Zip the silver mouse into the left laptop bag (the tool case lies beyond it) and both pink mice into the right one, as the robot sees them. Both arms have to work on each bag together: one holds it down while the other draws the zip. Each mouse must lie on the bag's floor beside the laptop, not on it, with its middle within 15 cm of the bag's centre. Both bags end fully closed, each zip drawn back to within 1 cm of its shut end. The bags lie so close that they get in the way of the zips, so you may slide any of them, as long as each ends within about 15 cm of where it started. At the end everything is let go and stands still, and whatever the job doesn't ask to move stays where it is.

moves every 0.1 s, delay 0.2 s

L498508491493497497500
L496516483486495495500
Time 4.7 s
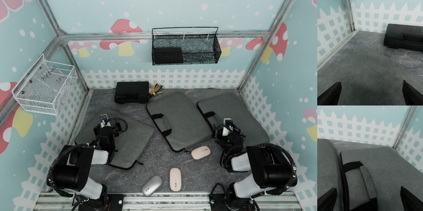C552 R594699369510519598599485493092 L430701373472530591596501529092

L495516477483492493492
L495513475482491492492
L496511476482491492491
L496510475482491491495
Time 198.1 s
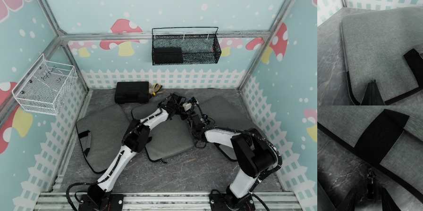C552 R563723366519585550594500465035 L560714400584549521525499403000

R500500500500500500476 L488557489488497511500
R500499500500500500487 L488557489488497511500
L489556490488497511500
L489556489488497511500
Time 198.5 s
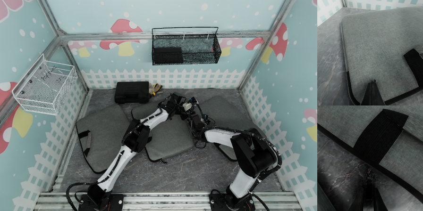C552 R564723366519585550593500464012 L560714400584549521525499403000

L489556489489497511500
R499499500500500500489 L488556489489497511500
R499499500500500500489 L488556489488496511500
R499499500500500500492 L488557489488497511500
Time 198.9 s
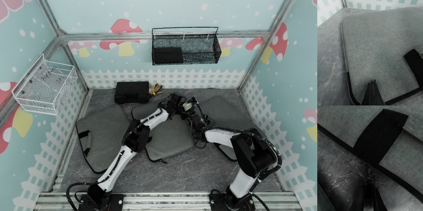C552 R564723366519585550593500464010 L560714400584549521525499403000

R499499500500499500493 L488555489489497510500
R499499500500499500493 L488555489489497510500
R501509489494498499493 L488555489489497510500
R503519477488497498493 L488555489488496511500
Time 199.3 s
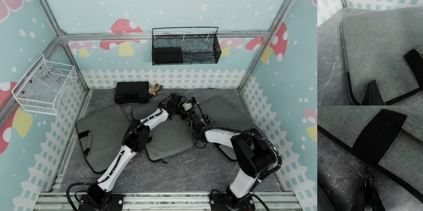C552 R564723366520585549593500463008 L560714400585549521524500403000

R504521475486497498493 L487555488488496511500
R511524465483496496493 L487555488487496511500
R518528453479496495493 L487555488487496512500
R524529441475494495493 L487556488487496512500
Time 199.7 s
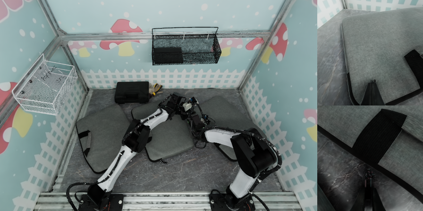C552 R564723366520585549593500463008 L560714401585548522524500403000

R530530429471493495493 L487555488487497512500
R527530432471494495493 L487555488487496512500
R530528426468492497493 L487555488487496512500
R526528431469494496493 L487555488487497512500
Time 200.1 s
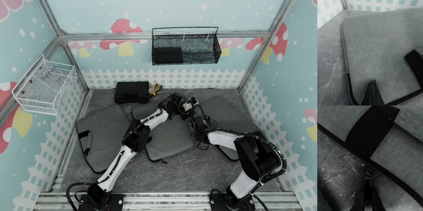C552 R566723363517586549594501466008 L560714401585548522524500403000

R524528434471495495493 L487555488487497512500
R526527428469495496493 L486555488487496512500
R525527431470495496493 L486555488487496512500
R523527433470496496493 L486555488488496512500
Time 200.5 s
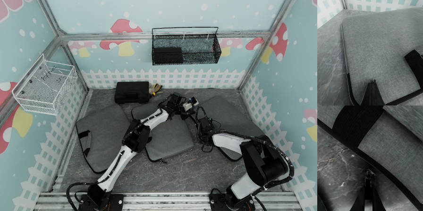C552 R569723359514588545595501470008 L560714401585548521524500403000

R526525426468496497493 L486555488488496512500
R524525429470497496493 L486556488487496512500
R522525432471498496493 L486556488487496512500
R525524425468498497493 L486555488487496513500
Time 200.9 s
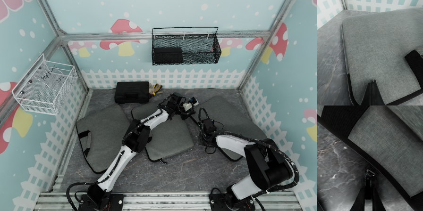C552 R572723354511591541596501473008 L560714401585547522524500403000

R523524428469498497493 L485556488487496513500
R521524431471498496493 L485555488487496513500
R517524436472499495493 L485555489487496513500
R521522426469498497493 L485555489487496512500
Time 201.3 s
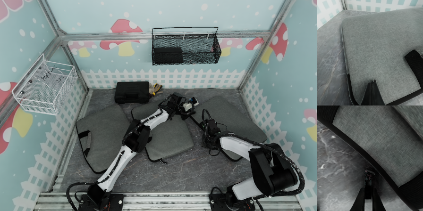C552 R574723350509593536597501475008 L561714401585547521524500403000

R521522427470498497493 L485555489487496513500
R519522429471498497493 L485555489487496513500
R522521422468498498493 L485555489487496512500
R519521427469498498493 L485555489487496512500
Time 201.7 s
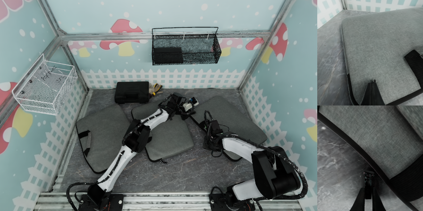C552 R576723347508594533597501475008 L561714401585547521524500403000

R517521430470498497493 L485556489487496512500
R520519423467497498493 L485555489487496513500
R518519426469497498493 L485555489487496512500
R516519429470497498493 L485555489487496512500
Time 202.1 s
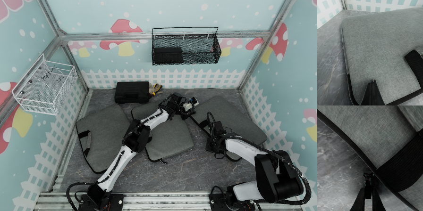C552 R579723343506596528597501475008 L561714400585547521524500403000

R520517422467497499493 L485555489487496512500
R517517426468497499493 L485555489487496512500
R515517429470497498493 L485555489487496512500
R517515427469496499493 L485555489487496512500
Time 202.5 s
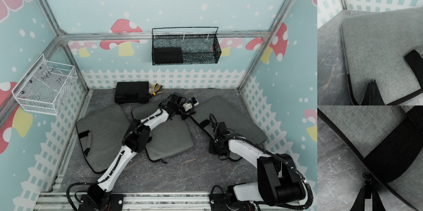C552 R582723338504597522597501477008 L561714400585547521524500403000

R523514421467495500493 L485555489487496512500
R520514425468496500493 L485555489487496512500
R522512429470489500493 L485555489487496512500
R523510435472482500493 L485556489487496513500
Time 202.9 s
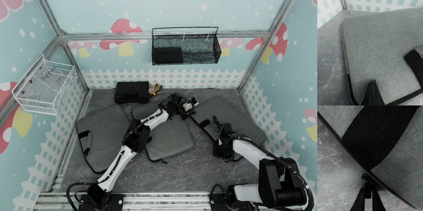C552 R586723332502599513598501479008 L561714400585547521524500403000

R527510436475477500493 L485556489487496513500
R528509441480474499493 L485555489487496512500
R529509453486474498493 L485555489487496512500
R530508466492475497493 L485555489487496512500
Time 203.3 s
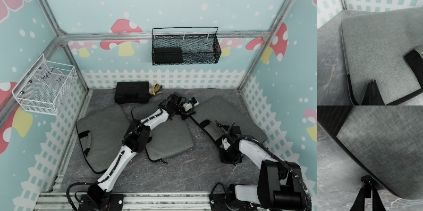C552 R592723323499600501600501493008 L561714400585547521524500403000

R530507477495477496493 L485555489487496512500
R531506487498478496493 L485556489487496512500
R530505495499479496493 L485555489487496512500
R530505502501479496493 L485555489487496512500
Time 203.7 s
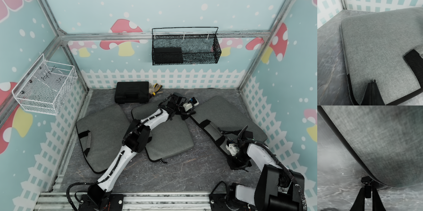C552 R601723316499600498599501513008 L561714400585547521524500403000

R530504509502480496493 L485555489487496512500
R530503515504481496493 L485556489487496512500
R529503520505482496493 L485556489487496512500
R527503524506483497493 L485556489487496512500
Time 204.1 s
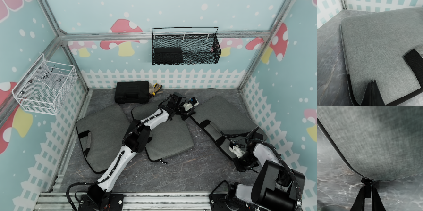C552 R608723314500600497596501527008 L561714400585547521524500403000

R525502527507484497493 L485555489487496512500
R522502527507486497493 L485556489487496512500
R520502527508488497493 L485556489487496512500
R519502526508489498493 L485555489487496512500
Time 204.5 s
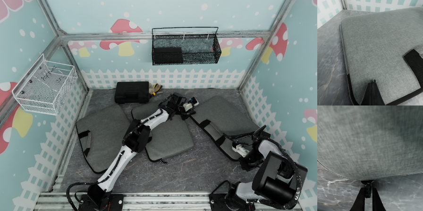C552 R615723316501600495592501540008 L561714400585547521524500403000

R517502525508491498493 L485555489487496512500
R516502525508493498493 L485555489487496512500
R516502523508494498493 L485555489487496512500
R516502523508496498493 L485555489487496512500
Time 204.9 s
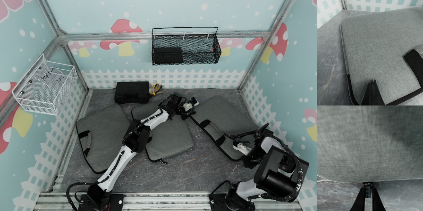C552 R620723320502600496587500550008 L561714400585547521524500403000

R513502520508497498493 L485555489487496512500
R513502520507498498493 L485556489487496512500
R513503520507499498493 L485555489487496512500
R514503521507500498493 L485555489487496512500
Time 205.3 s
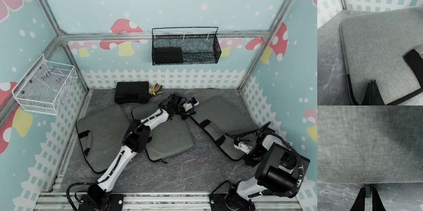C552 R622723322502600496584500554008 L561714400585547521524500403000

R514503521507501498493 L485556489487496512500
R515503521508501498493 L485555489487496512500
R514503520508501498493 L485555489487496512500
R512503519508500498493 L485556489487496512500
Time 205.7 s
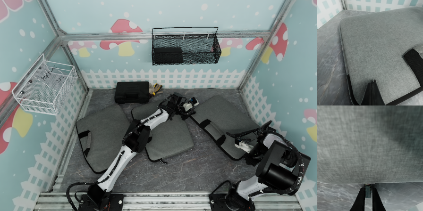C552 R624723323502600496584500554008 L561714400585547521524500403000

R510503518508500498493 L485555489487496512500
R510503517508501498493 L485555489487496512500
R510503517507501498493 L485555489487496512500
R510503517508501498493 L485555489487496512500
